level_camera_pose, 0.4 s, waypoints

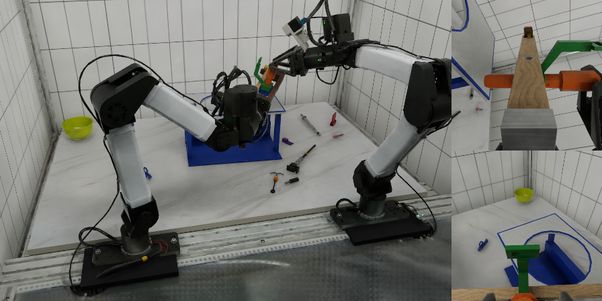R 138 345 1114, -92 24 31, 32 0 95, 42. L 93 423 1023, 30 0 96, 25 -97 -7, 24. Camera 685, 0 49 87, 100 0 0
R534586528408524531532500595042 L523606506530500596525403493024

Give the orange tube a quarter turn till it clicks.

R534589529408527530531501595042 L523606506530500596525403493000
